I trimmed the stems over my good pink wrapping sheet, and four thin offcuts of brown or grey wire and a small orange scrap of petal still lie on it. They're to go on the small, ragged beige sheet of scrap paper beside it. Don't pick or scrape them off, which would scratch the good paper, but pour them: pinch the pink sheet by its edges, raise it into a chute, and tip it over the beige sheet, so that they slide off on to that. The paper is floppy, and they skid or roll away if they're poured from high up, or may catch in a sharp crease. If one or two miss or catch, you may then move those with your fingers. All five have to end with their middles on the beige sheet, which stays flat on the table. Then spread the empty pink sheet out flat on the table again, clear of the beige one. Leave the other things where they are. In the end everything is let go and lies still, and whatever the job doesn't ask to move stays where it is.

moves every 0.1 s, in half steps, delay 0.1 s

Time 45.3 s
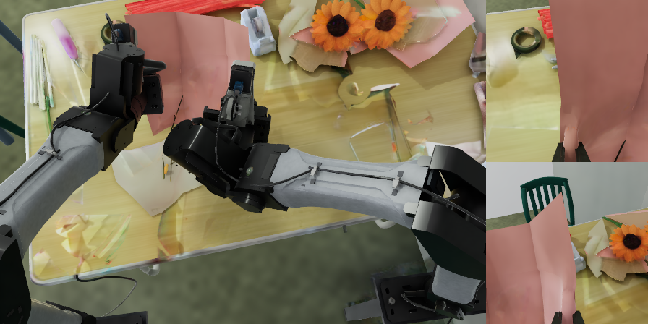C569 R498664348513525596599505486008 L449679359494566575600502506008

R529490571480492496500 L532498574483502501500
R518482568479490500500 L530496570486502501500
R503474558482490509500 L526496562488502498500
R493484533488488508500 L520500541494502498500
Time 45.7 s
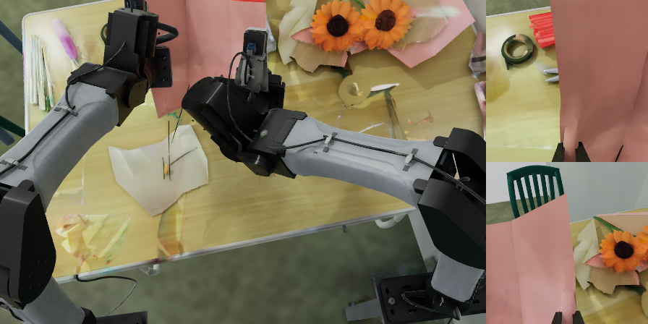C569 R504662361515533593599498484008 L452678370492573568600505506008

R492490528489490507500 L518502534494502498500
R495496527489490504500 L515506531491502498500
R498492533489492504500 L517504535491504498500
R498498530489494504500 L517504533493504496500
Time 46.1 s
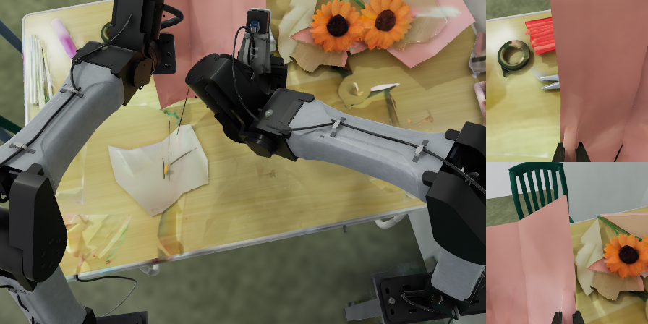C569 R504660364513537592599499486008 L454677374493575566600505506008

R496502526490494502500 L515506529493502496500
R496502523492494504500 L514508527494502498500
R496500523492494504500 L512508526494502498500
R498500524492494504500 L512508526494502498500
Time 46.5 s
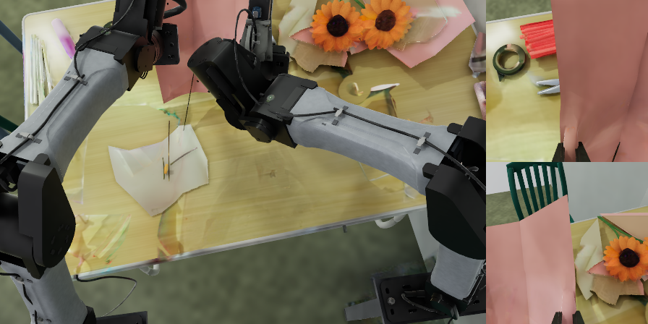C569 R505659368514540591599499486008 L455676377493577564600505505008

R496500520492492504500 L512508523494502498500
R497504513493492505500 L510510519
R495506509495494503500 L508512515
R495506506495494503500 L508514512
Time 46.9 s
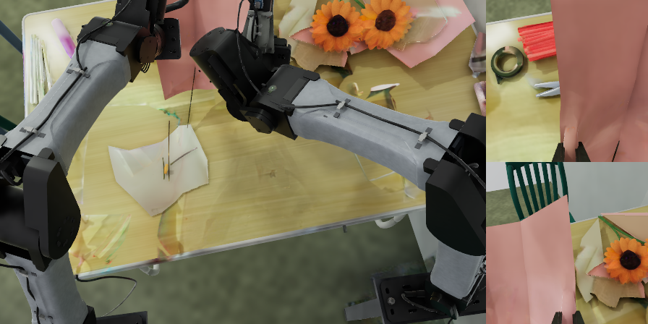C569 R505659369513541590599499486008 L456675378493577563600505505008

R495504506495494503500 L508514512
R495504506495494503500 L506512508
R495504506497496503500 L503506505
R497502503
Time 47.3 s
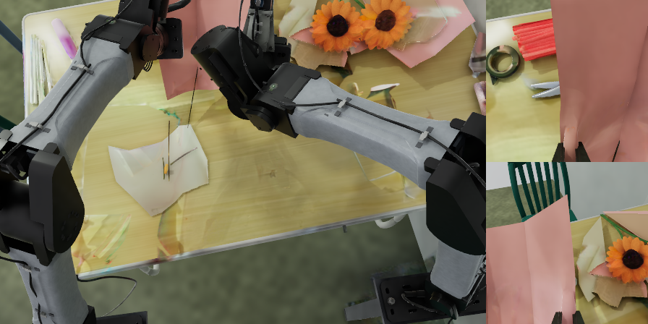C569 R505660370511543590599500487008 L457677379494579562600504504008

hold
hold
hold
hold
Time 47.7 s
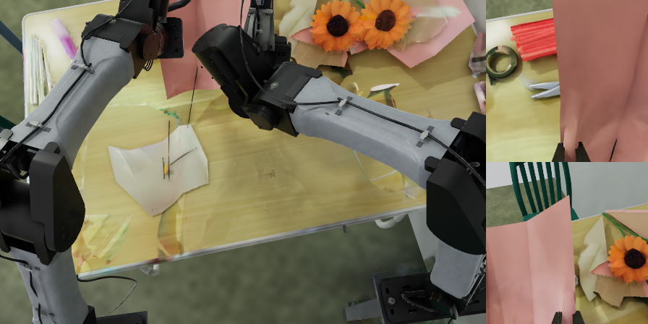C569 R504660370511543590599501488008 L457677379495579562600504504008

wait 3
R492500494 L491498495
R486500488 L483498489
R478498476498500499500 L478498476
R475498468 L476498464
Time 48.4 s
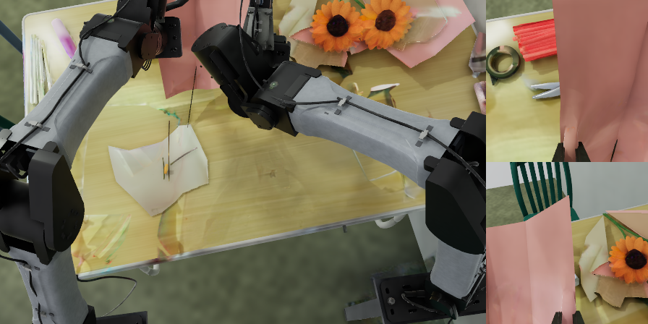C569 R504660370511544589599500488008 L456678379494579561600504504008

R470496459 L476488451500502500500
R472492455502504504500 L477470449503502500500
R480490452503506505500 L481466445
R485492450505506507500 L484472442506504500500
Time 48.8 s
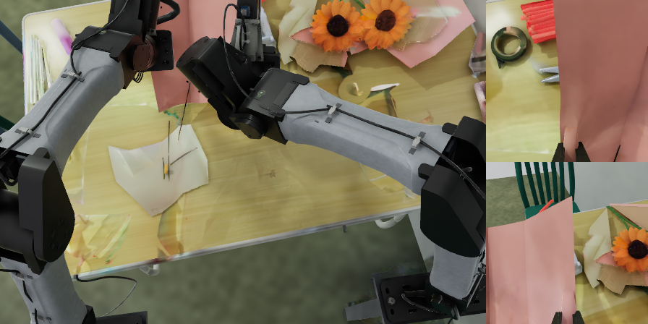C569 R500660364510546588599497490008 L452680373493581558600504506008

R487496447506504505500 L487478441506504500500
R491496445506504505500 L488480443507504501500
R499500442509506502500 L490484444510504501500
R507504443509506502500 L490488447510504501500
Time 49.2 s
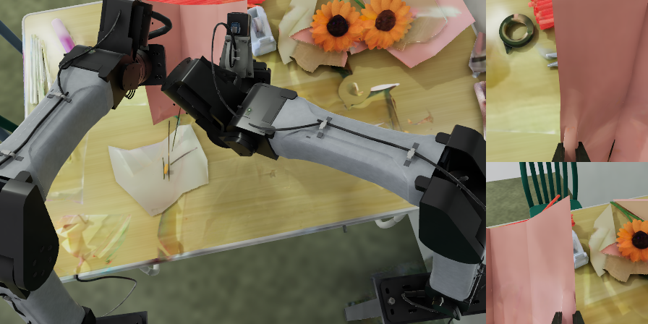C569 R496660357509545589600499491008 L450680366494580560600503506008

R512504452510506501500 L493488455509504502500
R516500459510506501500 L497488463509504502500
R518494463512506502500 L497486469512504502500
R517492465512504502500 L496486471512502502500
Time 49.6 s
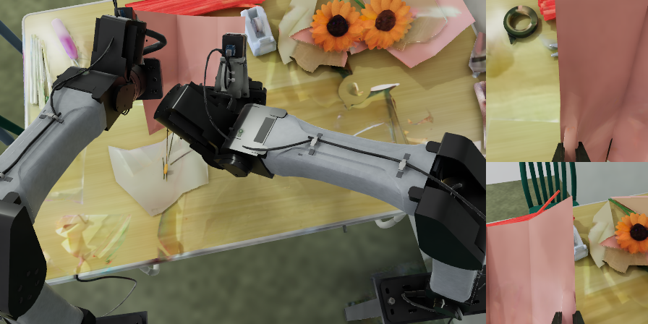C569 R495663351510542590599499489008 L448681360495578562600502506008

R516492466510504503500 L498486472510502503500
R516494469510502501500 L499486473512502505500
R516496469512502502500 L499488473512502505500
R514498468511502499500 L501488472512502505500
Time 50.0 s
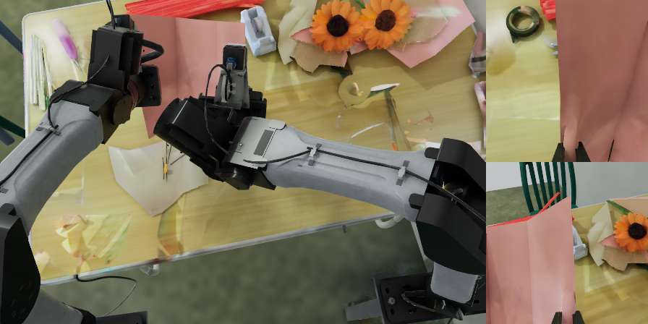C569 R495664348510539592599501489008 L448681358495576565600502506008

R516496472508502499500 L502488476510502503500
R515492479507502501500 L502486479509502505500
R516490482506502502500 L503486484507504504500
R514490483 L503484484506504505500
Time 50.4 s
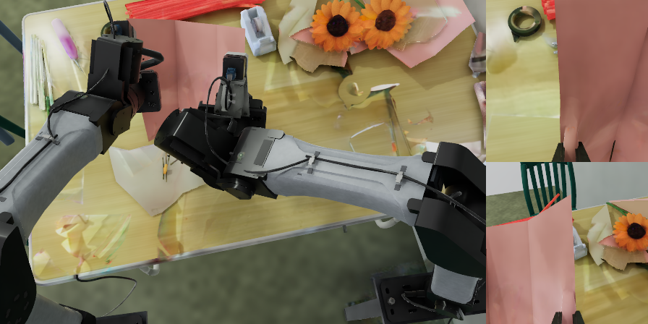C569 R495664347510537593599500489008 L448682357495575566600502506008

R514490483 L503484484505504504500
R514490483 L503484484505504504500
R512490486 L502486488505502504500
R508494494 L501494493
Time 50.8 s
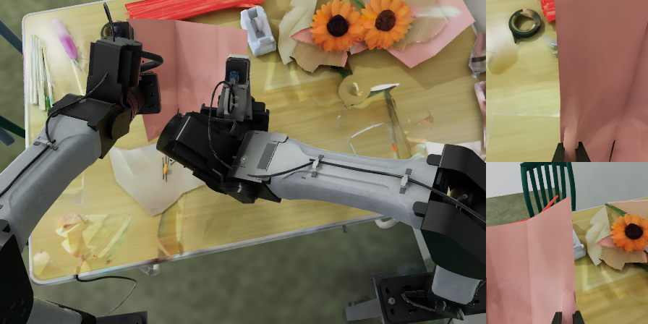C569 R496663345510535593599501489008 L448679356495573568600502505008

R504500498
hold
hold
hold
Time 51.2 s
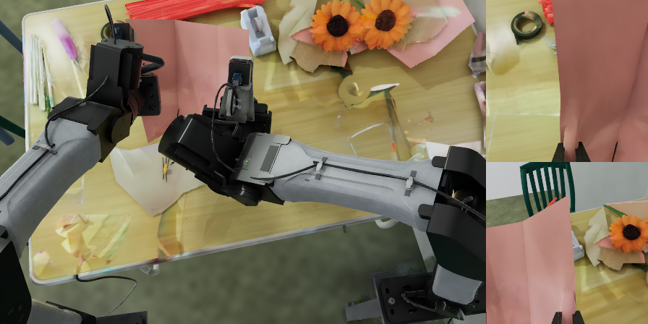C569 R497663345510535593599502488008 L448679355494573568600504505008

hold
R501504490508500499500 L502500494508500499500
R502508479517500499500 L503500490517500499500
R506510474521500494500 L501500483518500500500
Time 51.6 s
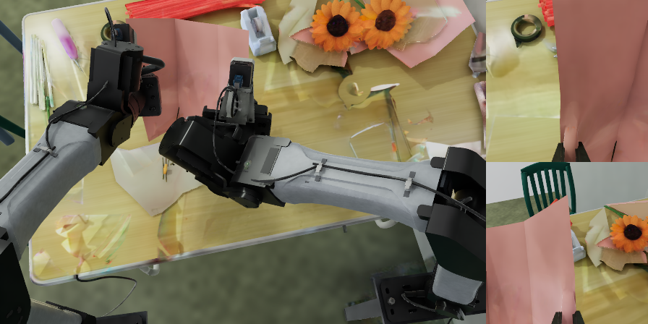C569 R497663344510532594599505488008 L448679355495570571600503505008

R511506478522500490500 L501500483520498501500
R514504483523500488500 L500500487520496501500
R519506484521498484500 L502502488519494503500
R521510491518496479500 L501504493516494503500
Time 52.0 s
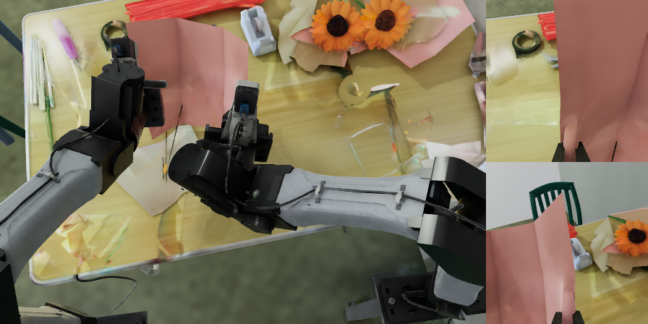C569 R497665341507519598599514490008 L450679353495559580600502505008

R521510497516496475500 L501506496516492503500
R517510504512496471500 L500508500513492503500
R515514510509498468500 L500510503509492502500
R511520518506496468500 L499512510506492502500
